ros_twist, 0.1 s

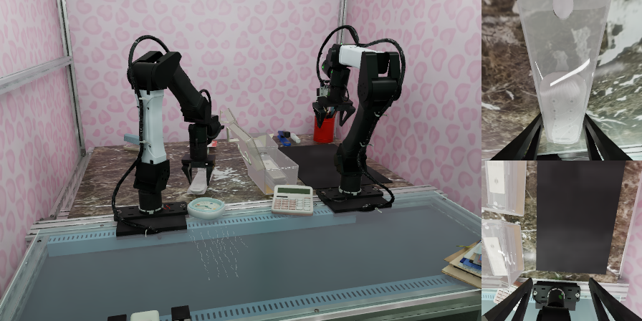R 189 -309 194, 23 2 -97, 7 -100 0, 80. L 186 144 19, -2 1 -100, -31 -95 -1, 54. Camera -1050 275 520, 92 -20 -32, -21 -98 0

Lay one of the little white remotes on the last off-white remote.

right_twist: {linear: {x: 0.000, y: 0.000, z: 0.000}, angular: {x: 0.00, y: 0.00, z: 0.00}}
right_gripper: {position: 0.080}
left_twist: {linear: {x: -0.051, y: 0.042, z: 0.102}, angular: {x: 0.17, y: 0.21, z: 0.02}}
left_gripper: {position: 0.014}
